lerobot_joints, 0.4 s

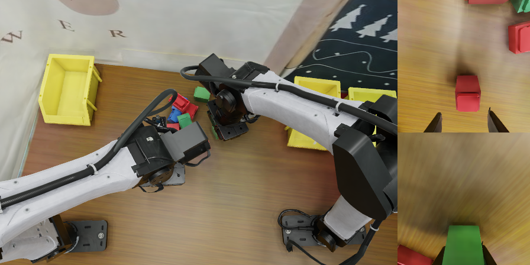R joints 40 110 72 -51 -7 107, 254 -70 32, -6 11 -99, -92 -39 1, 32. L joints -61 94 62 -59 0 -63, 135 71 71, 1 1 -100, 4 -100 -1, 45. Camera 49 -2 728, 27 -2 -96, -2 -100 1
{"right_j1.pos": 39.8, "right_j2.pos": 109.9, "right_j3.pos": 72.5, "right_j4.pos": -51.5, "right_j5.pos": -6.7, "right_j6.pos": 107.4, "right_grip.pos": 34, "left_j1.pos": -61.3, "left_j2.pos": 93.8, "left_j3.pos": 62.4, "left_j4.pos": -59.3, "left_j5.pos": -0.4, "left_j6.pos": -63.2, "left_grip.pos": 49}

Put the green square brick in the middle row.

{"right_j1.pos": 43.9, "right_j2.pos": 99.8, "right_j3.pos": 74.9, "right_j4.pos": -60.5, "right_j5.pos": -7.2, "right_j6.pos": 100.9, "right_grip.pos": 0, "left_j1.pos": -53.1, "left_j2.pos": 86.4, "left_j3.pos": 66.8, "left_j4.pos": -67.0, "left_j5.pos": -5.1, "left_j6.pos": -62.1, "left_grip.pos": 50}
